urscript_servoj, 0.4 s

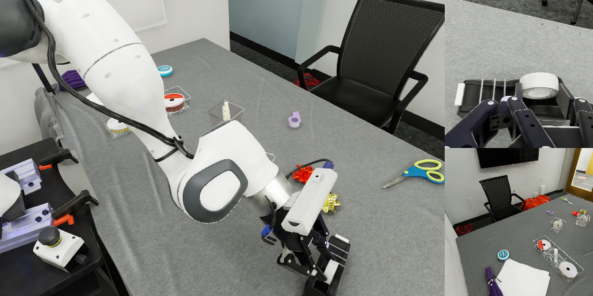R joints -23 63 -35 -88 -28 185 -110, 537 -629 85, 24 -68 -70, -95 -31 -2, 43. Camera 261 -722 632, 40 62 -68, 81 -58 -5
servoj([-0.4021, 1.0941, -0.6029, -1.5335, -0.4927, 3.2246, -1.9181])
rq_move(130)

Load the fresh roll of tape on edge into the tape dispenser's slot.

servoj([-0.4200, 1.1064, -0.5836, -1.5236, -0.5087, 3.2173, -1.9425])
rq_move(246)
